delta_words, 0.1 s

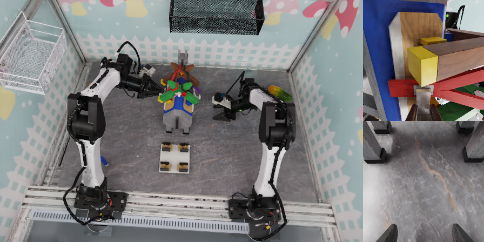R 174 900 558, -77 63 7, 9 0 100, 59. L -78 758 569, 94 34 -9, 34 -94 -3, 13. Camera 944, 1 87 49, 100 -1 0

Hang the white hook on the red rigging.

R right 0 open 1 L right 9 down 3 near 3 tipaway 1 cw 1 tipleft 1 close 13
